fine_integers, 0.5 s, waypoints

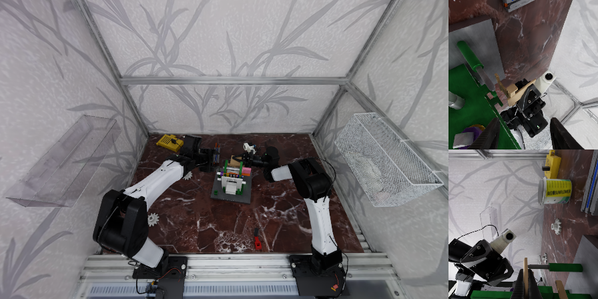R 449 -1 126, 16 99 2, 1 2 -100, 4. L 399 86 181, 46 -63 -63, 76 -8 64, 54. Camera -51 61 800, 64 -1 -77, -1 -100 0
44890,-66,12588,-15479,1225,-1317,377,39890,8578,18055,18286,13064,124,5371

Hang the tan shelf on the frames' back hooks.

44381,214,12518,-15469,829,-1231,0,39890,8578,18083,18298,13057,115,5474
